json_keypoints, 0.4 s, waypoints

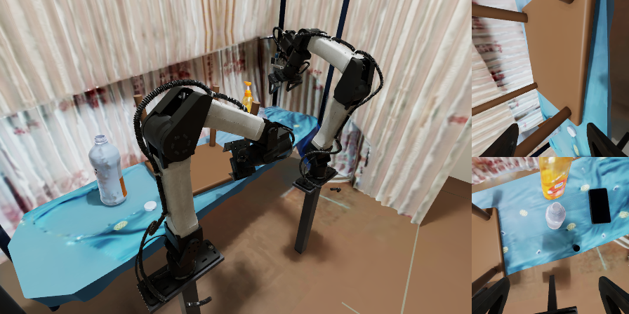R 272 -361 752, 49 -9 -87, -19 -98 0, 93. L 141 35 610, 83 -3 -55, -54 13 -83, 72. Camera -357 444 1017, 64 -57 -52, -66 -75 0
{"right": {"points": [212.8, -349.9, 855.8, 282.5, -305.0, 752.2, 261.5, -416.3, 751.7]}, "left": {"points": [40.7, 38.8, 676.0, 115.9, 41.2, 571.9, 165.8, 29.2, 648.1]}}

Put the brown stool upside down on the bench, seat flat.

{"right": {"points": [212.8, -349.9, 855.8, 282.5, -304.7, 752.2, 261.5, -416.5, 751.8]}, "left": {"points": [40.8, 42.1, 684.4, 123.1, 37.1, 585.9, 167.5, 33.0, 665.9]}}
